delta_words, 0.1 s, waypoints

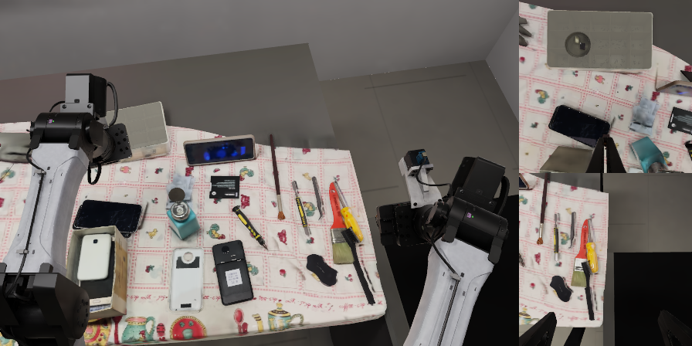R 261 734 308, -8 88 47, 99 0 16, 94. L -298 759 457, -11 91 41, 96 0 26, 4. Camera 958, 0 88 47, 100 0 0

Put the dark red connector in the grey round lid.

R right 0 tipaway 0 open 1 L left 50 down 20 away 60 tipaway 6 cw 3 tipleft 2 close 4
